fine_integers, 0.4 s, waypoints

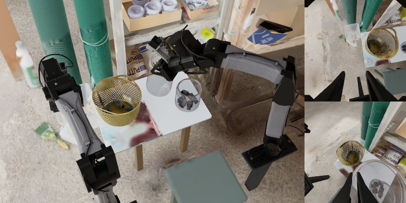R 338 14 637, 57 51 -64, 62 -78 -7, 11. L 346 326 615, 48 -13 -87, -21 -98 3, 51. Camera -409 373 1566, 54 -25 -80, -42 -91 0
33786,1443,63661,-24407,-8029,-11058,1073,34621,32619,61544,29463,-2958,7686,5094

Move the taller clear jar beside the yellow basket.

31156,3937,56161,-25176,-7768,-11137,29,44499,24768,56038,27252,-7031,7737,5010
